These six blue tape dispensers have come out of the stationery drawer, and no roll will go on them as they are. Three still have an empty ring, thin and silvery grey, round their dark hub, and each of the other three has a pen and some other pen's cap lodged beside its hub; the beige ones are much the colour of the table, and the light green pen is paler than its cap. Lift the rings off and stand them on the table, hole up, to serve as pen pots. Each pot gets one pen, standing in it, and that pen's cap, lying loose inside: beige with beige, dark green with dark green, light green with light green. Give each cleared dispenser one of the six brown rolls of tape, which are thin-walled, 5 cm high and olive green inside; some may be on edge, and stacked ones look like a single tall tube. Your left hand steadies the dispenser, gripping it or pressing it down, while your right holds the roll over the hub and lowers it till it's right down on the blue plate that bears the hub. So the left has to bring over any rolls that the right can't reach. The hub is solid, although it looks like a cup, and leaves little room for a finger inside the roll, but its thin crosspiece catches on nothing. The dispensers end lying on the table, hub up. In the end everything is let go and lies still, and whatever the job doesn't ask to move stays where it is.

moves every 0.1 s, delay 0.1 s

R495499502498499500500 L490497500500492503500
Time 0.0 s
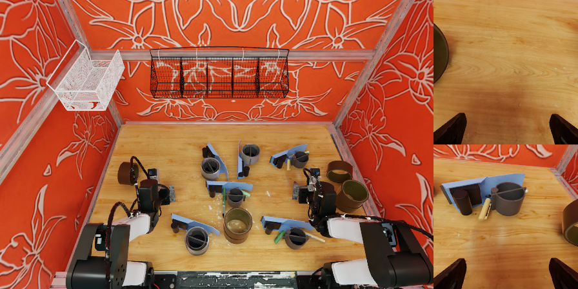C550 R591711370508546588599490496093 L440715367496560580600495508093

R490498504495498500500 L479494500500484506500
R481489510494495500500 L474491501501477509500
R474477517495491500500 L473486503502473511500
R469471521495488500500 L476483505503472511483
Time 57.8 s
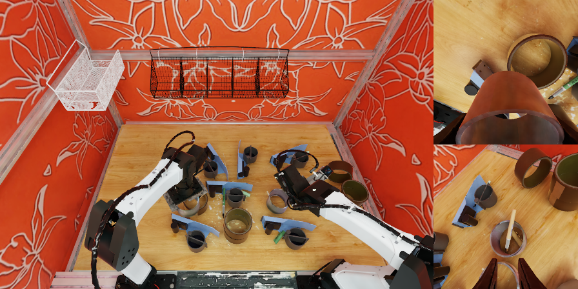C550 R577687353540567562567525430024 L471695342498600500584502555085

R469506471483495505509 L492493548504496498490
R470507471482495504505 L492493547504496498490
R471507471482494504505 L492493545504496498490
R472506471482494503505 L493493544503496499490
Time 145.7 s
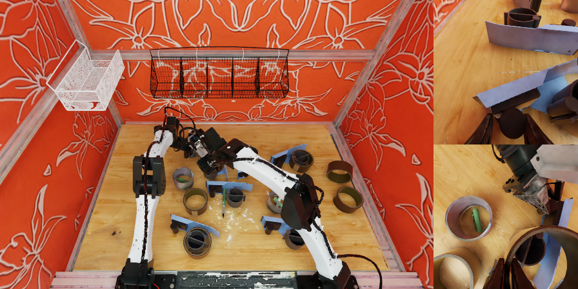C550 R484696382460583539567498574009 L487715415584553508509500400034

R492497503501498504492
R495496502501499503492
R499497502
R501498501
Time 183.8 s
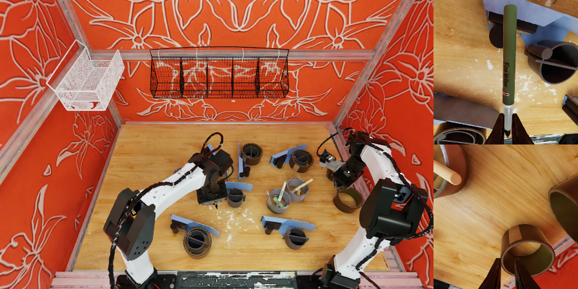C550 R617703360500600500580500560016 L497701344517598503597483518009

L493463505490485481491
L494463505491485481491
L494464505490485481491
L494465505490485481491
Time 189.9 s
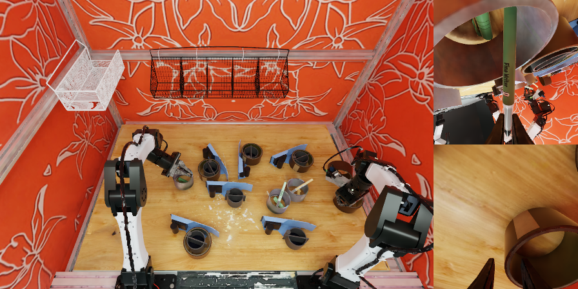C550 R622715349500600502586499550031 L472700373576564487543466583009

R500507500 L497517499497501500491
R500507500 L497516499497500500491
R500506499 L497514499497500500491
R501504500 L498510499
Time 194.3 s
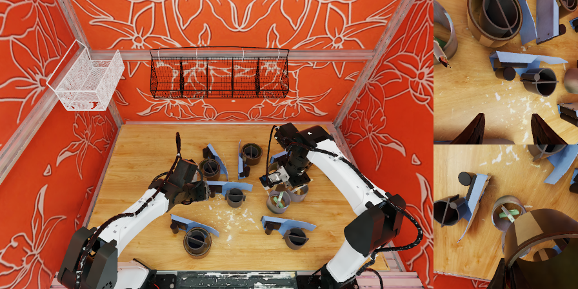C550 R558682350500600501465499594006 L487699352539582542591460491052

R459502500500474500495 L511484522535506507500
R458504500500474500495 L511483523536506506500
R469502500501481500495 L509477524531504503500
R470506500501482500495 L508475525530504502494
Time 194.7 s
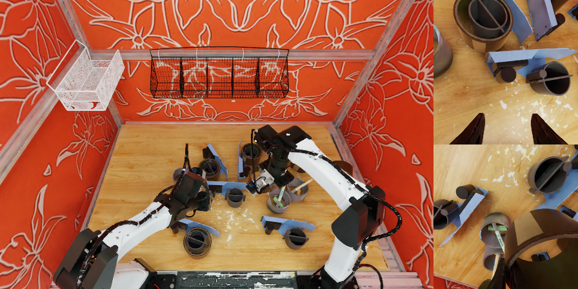C550 R544684350500600500440500580006 L489706351536576555593475473052

R467508502501481501495 L509474525530504501494
R468508504502483501495 L509476521528504501500
R468515503502483501495 L509480519526504501500
R474517503502485501495 L509480521526503501500
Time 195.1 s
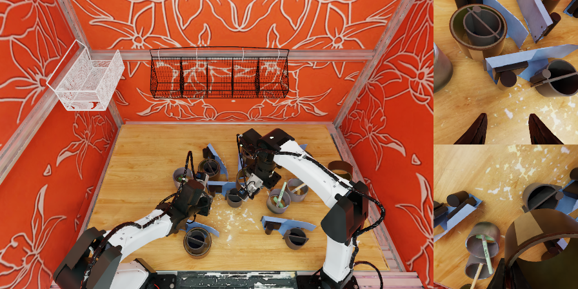C550 R536687350500600500429500571006 L489708352537569562592484464047

R477517503502487501495 L509482521524502500500
R481517502501489500495 L508481519522502500500
R487518500500492500495 L507481518519501499500
R492517498499494499495 L507481517518500498500
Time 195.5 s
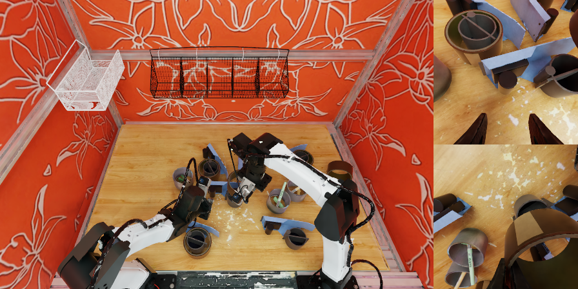C550 R529692351499600501422498562006 L490711353537564568590494457047

R496516497499495499495 L507483516515499498500
R496514497499496499495 L506484515514499497500
R497513497499496499495 L506483515513499497500
R496512497499496499495 L505483514513499497500
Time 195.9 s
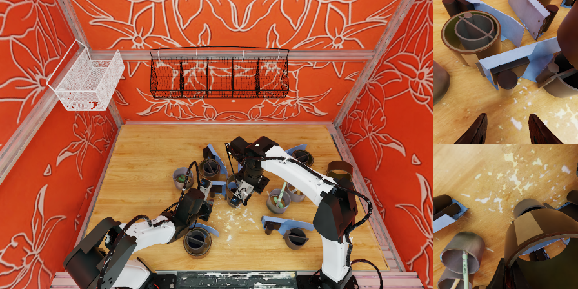C550 R529696351500600501420499560006 L490714353537562569589497455047

R497513496499496499495 L505484514512499497500
R497513496499497499495 L505483514512498497500
R497510496499497499495 L505481514512498496500
R497506497 L505478514512498496500
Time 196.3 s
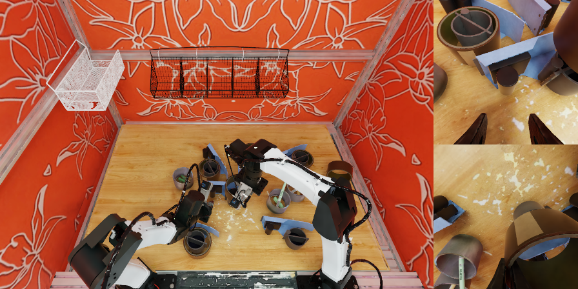C550 R528699351500600501419500559006 L490716353537562570589499454047

R498504497 L505477513511498495500
R498504496 L505477513511498496500
R499504496 L505477513510497496500
R499504497 L505477513510497496500
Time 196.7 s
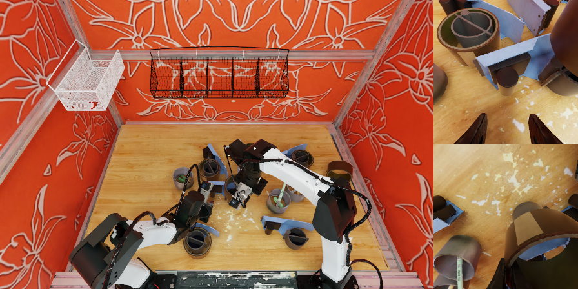C550 R527699351499600501419499558006 L490716354537561571589500454047

R500503498 L505479512509498496500
L505481510508499496500
L504484508506499496500
L504488505504499497500
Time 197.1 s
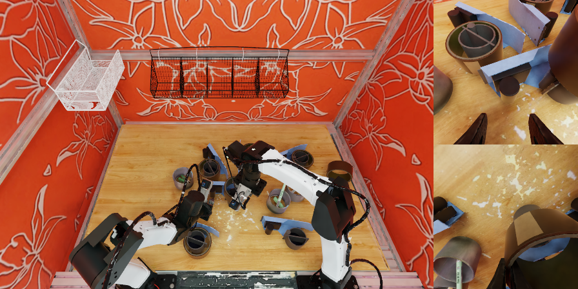C550 R527700350500600500418500557006 L490713356537556575590501455047

L503492503502500498500
L503494502
L502495502
L502496502
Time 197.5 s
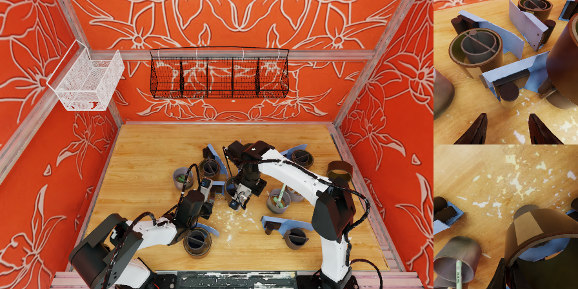C550 R527700350500600500418500557006 L491711356537554576590501456047

L501498501
hold
L501502499
L501502498
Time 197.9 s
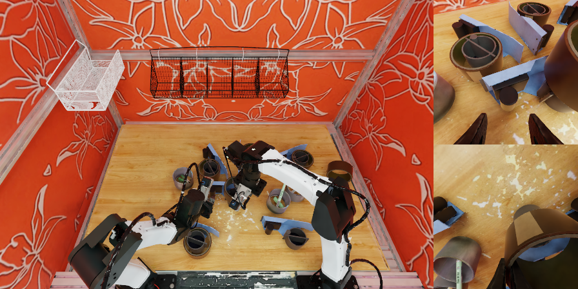C550 R527700350500600500418500557006 L491710357538553576590500456047

L501502498
L500502499
L500502499
L500502499
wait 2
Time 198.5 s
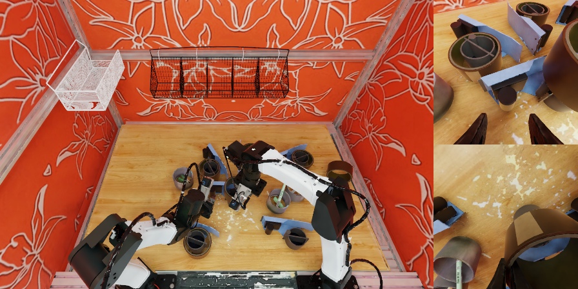C550 R527700350500600500418500557006 L492710357538553576589500455047

L503503506501500500500
L506503512502500499500
L507503512
L506505513
L504504513
L503504512
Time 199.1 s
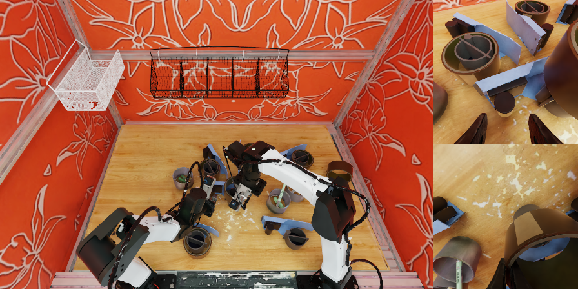C550 R527700350500600500418500557006 L494713360538553575589500455047

L503504510
L503503510502500500500
L503504510
L502505510
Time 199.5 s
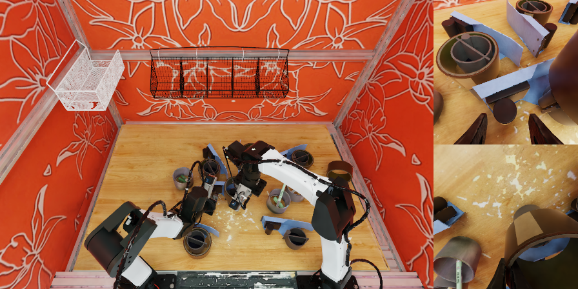C550 R527700350500600500418500557006 L495714361538553575589499455047

L502507509501500500500
L501506508
L500503506
L500501505
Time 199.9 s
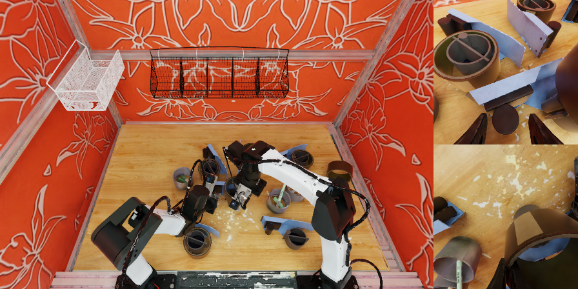C550 R527700350500600500418500557006 L495716363538554575589499455047

L499501504
L499501503
L499501503
L500501502
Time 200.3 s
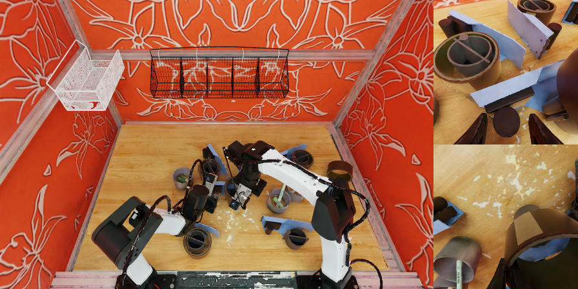C550 R527700350500600500418500557006 L495715364538553576589499455047

L500501501500499501460
L499501501500499501460
L501501500499500500466
L501501499499500500466
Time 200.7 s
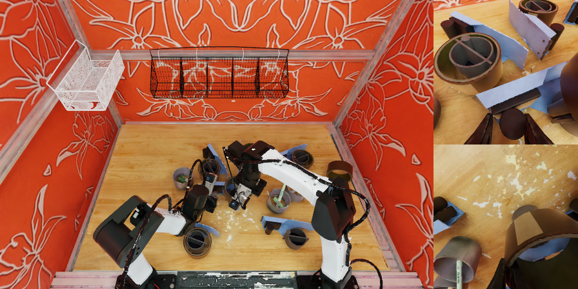C550 R527700350500600500418500557006 L495716364538553576590500456034

L501501499499500500466
hold
hold
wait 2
R499508500500502500495
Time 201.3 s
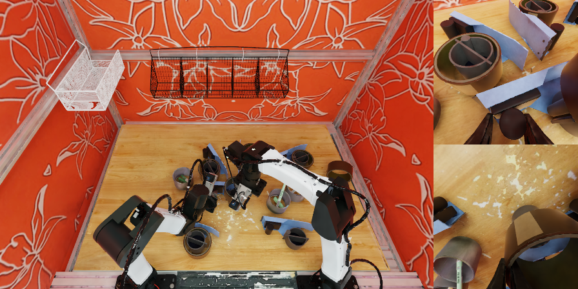C550 R527700350500600500418500557006 L495716364537553576590500456034

R498517500501503500495
R498525500
R497525503502502501495
R495520506503501502495
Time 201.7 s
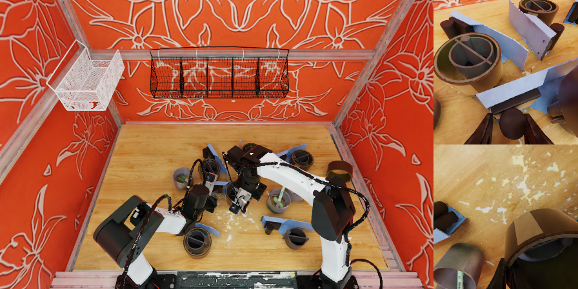C550 R528707348503600498419503558006 L495716364537553576590500456034

R496516506503501503495
R496514506503501502495
R497512505
R497509505
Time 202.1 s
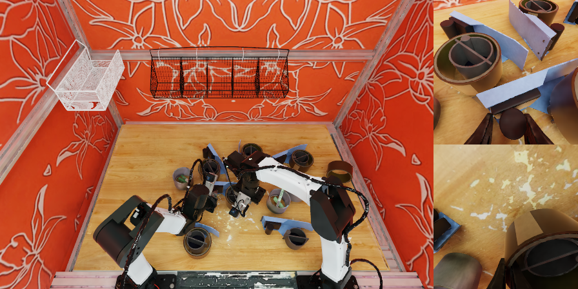C550 R528711348502600499419503558006 L495716364537553576590500456034

R497507505
R498507503501501501495
R499507503
R500509501500501500495
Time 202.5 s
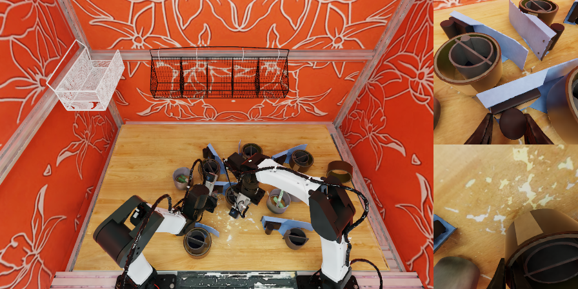C550 R528714348502600499419502558006 L495716364537553576590500456034

R500507501
R499504502
R499504502
R499504502
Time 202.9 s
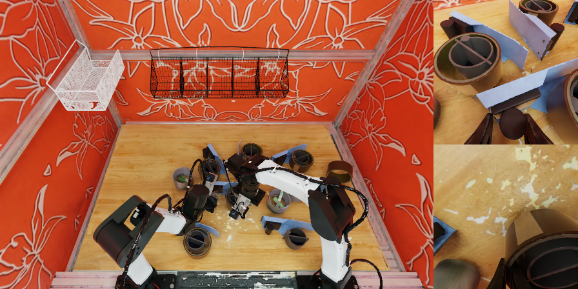C550 R529715348502600499419502558006 L495716364537553576590500456034

R499503502
R500503502
R500503501
R501502501
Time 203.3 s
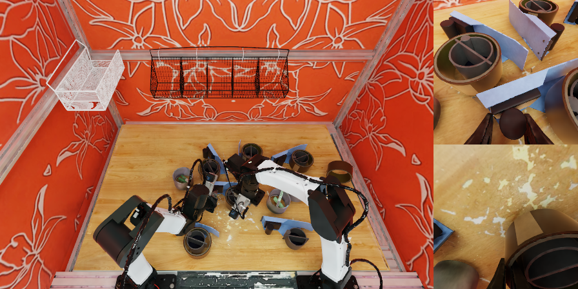C550 R528715349501600500419501559006 L495716364537553576590500456034

R501502500
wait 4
R501502501
R501504501
R500503500
R500503500
R500503500499500500514 L500500500500500500514
R500503500499500500510 L500500500500500500512
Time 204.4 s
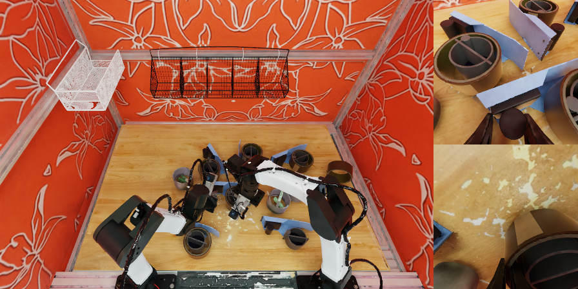C550 R528716349502600500419502559008 L495716364537553576590500456034

R500503499499500500507 L500500500500500500511
L501497501
L502495502503501500500
L502495502503501500500
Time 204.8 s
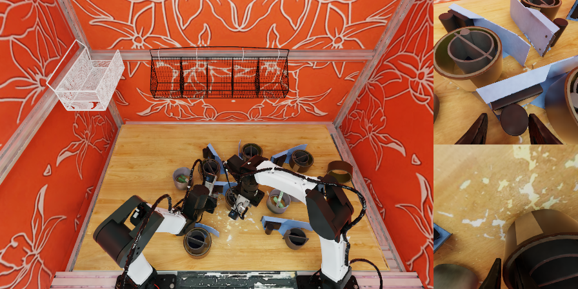C550 R528717348502600499419502559016 L494717364537555575590499457046

R502485497 L499492498
R505470494499500499500 L496489493
R505468493 L495489493
R502455498502501501500 L493488488
R501448500504502503500 L492490485
R501452501505502504500 L492495485
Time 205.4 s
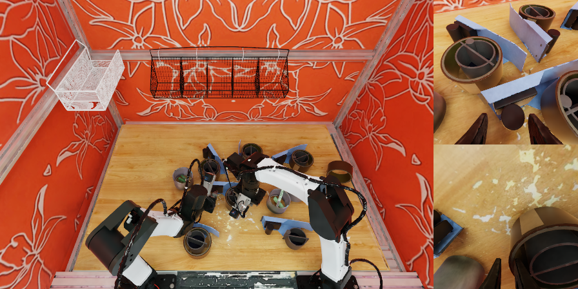C550 R529711347504600497419505559016 L494712362538551577590498456046

R502448504510506506500 L491494485
R504447506513510507500 L490495483
R503455507512510506500 L490499485499499503500
R512456511516512508500 L491497483499501502500
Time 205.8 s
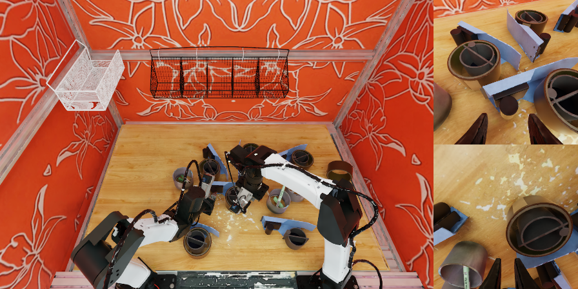C550 R529699349499600505423496564016 L493707358540550577589498455046

R522458514519514509500 L492498481499502503500
R533466515522517509500 L497495478499506503500
R539473519524520510500 L504492478499509503500
R538481520524520510500 L511495479498513504500
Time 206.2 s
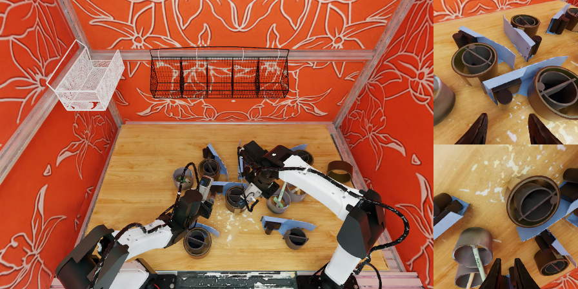C550 R539692350495598520434482573016 L493702354543548576587498451046

R535484522524521510500 L516498479498515505500
R532483523525520511500 L521496481498517505505
R531481523526521511500 L524491485500518503505
R531479523527521511507 L525487488501518502510
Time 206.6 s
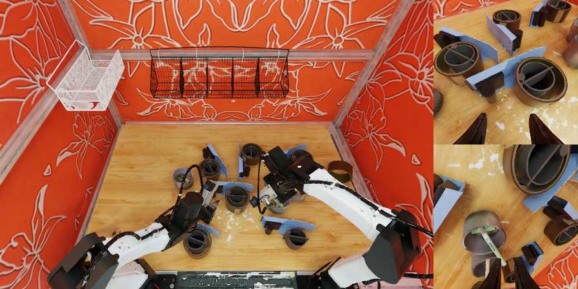C550 R551692351495594534449468580016 L497703348551552569581500441049

R531478524527521511507 L525487489502519501507
R531477524528521511508 L525490488501519502510
R531477524528521511500 L525492488501519502507
R530476523528520511506 L525495487501519503509
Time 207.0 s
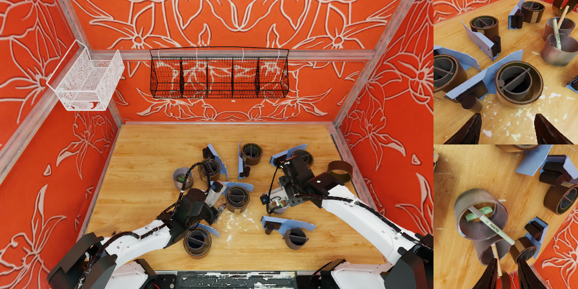C550 R563693353498586551467451581025 L503700345561552560570501428061

R530474524529521511500 L524497487501519503506
R531473524529521511500 L523498487500519503509
R531471523529521511500 L523497487500519502507
R532470523530521511500 L524497487500519502509
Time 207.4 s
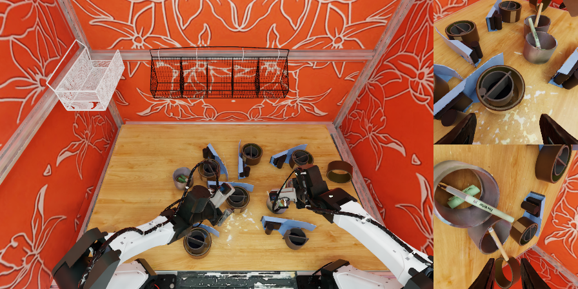C550 R575693355505574567489434574029 L510699342570554547555502417074

R532469522531521511500 L524498486501519502506
R533468521531520511505 L523500487501519502509
R534466521532520511505 L522500487500519502507
R535464521533521511500 L522500487500519502506
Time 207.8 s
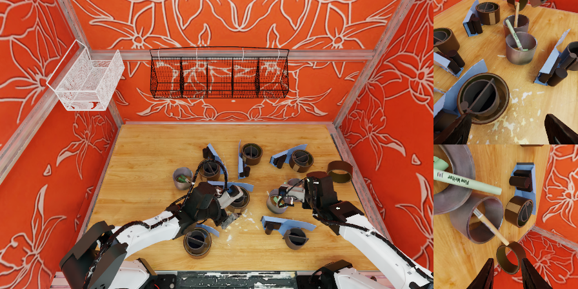C550 R586694358515562577506422562034 L517699339576555535541503409085

R535463520533521511500 L523499486500519502500
R536461520533520510500 L523501485500519502500
R537459519534520510500 L522502485500519502500
R538459518535520510500 L522504485500519502500
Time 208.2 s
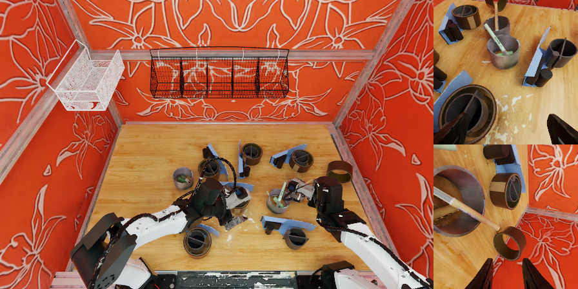C550 R596694360526551582521414547034 L522699337579556524527503404087

R539460517535520509500 L522504485500519502500
R541462516534520509494 L523505485500519502500
R542462516534520508494 L523506485500519501500
R544462516535520508495 L523507485499519501500
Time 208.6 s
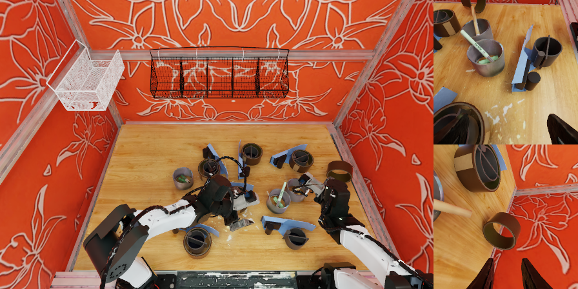C550 R610694363542537583535409523028 L530700334581558510509504401087

R546463516536520507500 L523509485499518502500
R534461512532515505500 L516506488499514501500
R528469512530513503500 L515509489499512501500
R524475513528512503500 L513512490498511502500
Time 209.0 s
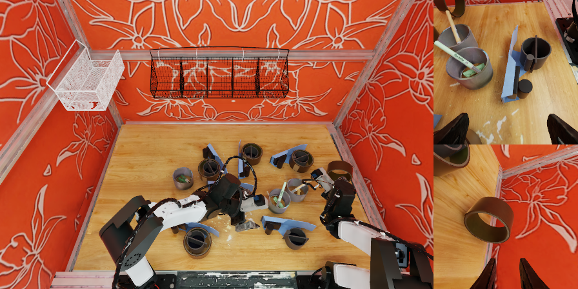C550 R621696365553529579541409506027 L536702332581559500497504400087

R524485513525511503500 L514514491497510502500
R520486510521510502500 L512513491497508502500
R514479509521507500500 L508511492497506502500
R510477508519505499500 L507509493497505501500
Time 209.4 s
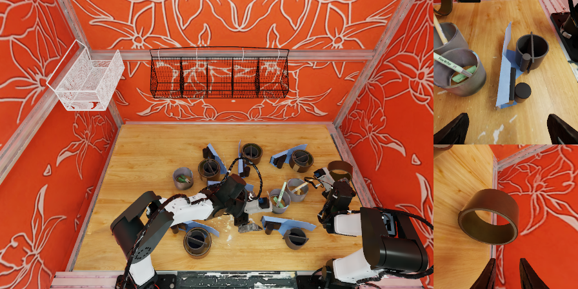C550 R626703368559527576544410498027 L539706330579560494491503400087

R509478507517504499500 L507508494498505501500
R508478506516504499500 L506508494498504501500
R507478506515504499500 L505506494498504501500
R507479505514504499500 L505505495498504500500
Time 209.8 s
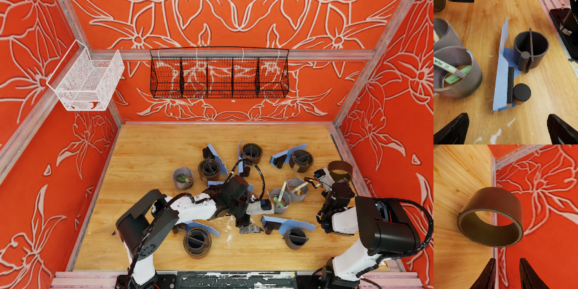C550 R627706369560525576544411494027 L541709330578562492489502401087

R507479505513504500500 L505505496498503500500
R507480505513504500500 L505506495498503500500
R507480506513504499500 L505505495498503500500
R506478506513503499500 L505503496498503500500
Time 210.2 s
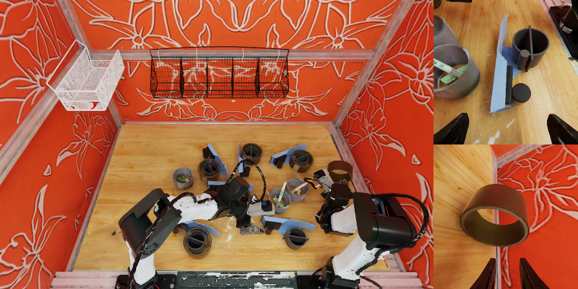C550 R627708369561526575545411494027 L541710329578562491488501401087

R506474506513503499500 L504501497499503499500
R506470506514503499500 L504500498499503499500
R505470506514503499500 L503500497499503499500
R505470507514503499500 L503500497499503499500
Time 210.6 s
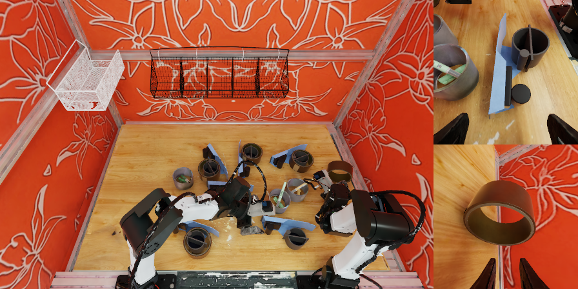C550 R628710369561526575545411494027 L542711329578562491488501401087

R505472506513502498500 L502500497
R504474506512502498500 L501501497
R502480505509501499500 L501501498
R501487503506500499500
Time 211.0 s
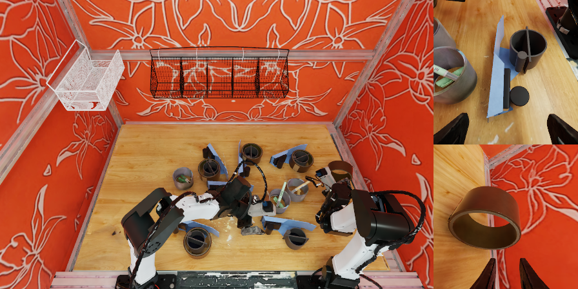C550 R629705370563520575544411486027 L542711329578562489486500401087

R500493502
hold
hold
R499502500
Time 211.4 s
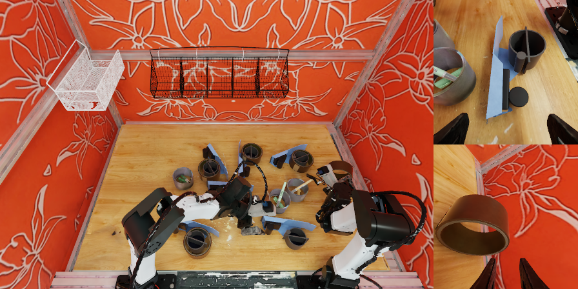C550 R629702371563515576544412481027 L542711328578561488485500401087

R499503500
R499503500
R499502500
R499502500
R499502500
R499502500
R500502500
R505503506
R510504512498499500500
R509504513
R508510513496499500500
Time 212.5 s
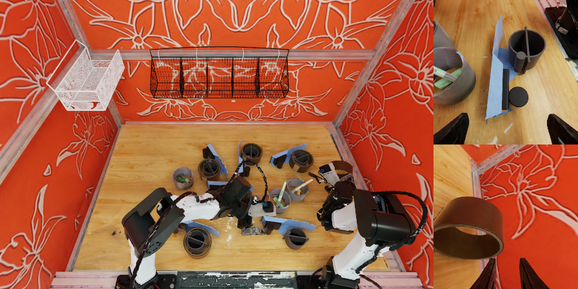C550 R632699373564513576543412478027 L542711328578562488485500401088

R506515511495498500500
R506516510495499500500
R506514509496499500500
R505511509497499500500
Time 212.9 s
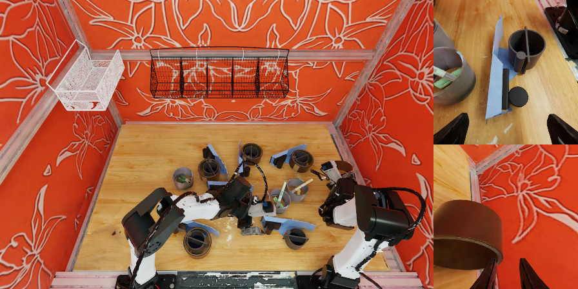C550 R634701375564514576543412480027 L542711328578562488485500401088

R505509509497499500500
R504509507497499500500
R503509506497500500500
R504511506496500501500
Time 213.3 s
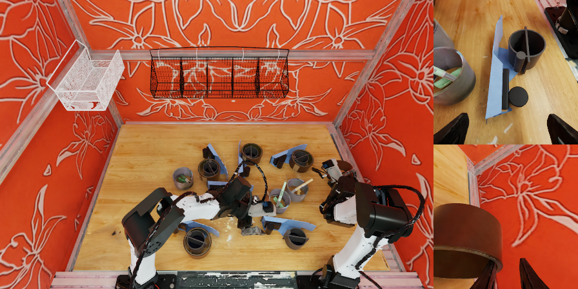C550 R636701378564513576543412480027 L542711328578562488485500401088

R504511506496500501500
R504511504496500500500
R501512503496500500500
R500512502496500501500
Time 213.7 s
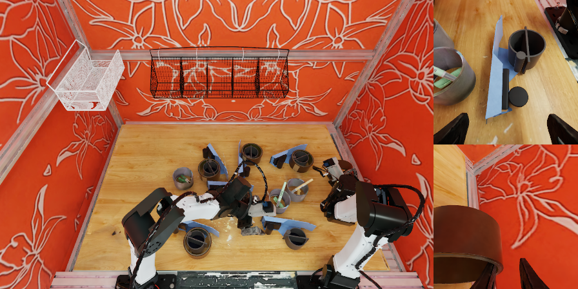C550 R637701379564514576543412480027 L542711328578562488485500401088

R500510502497500500500
R500509502
R500509502
R499507501
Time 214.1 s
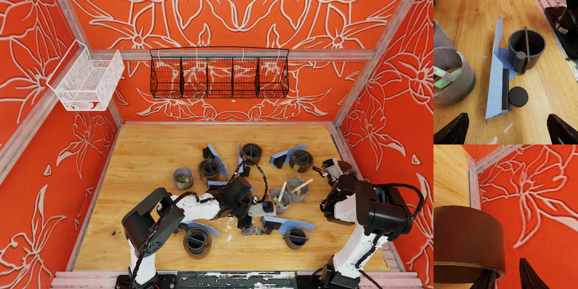C550 R637703379564515575543412481027 L542711328578562488485500401088

R500504500
R500501500
hold
hold
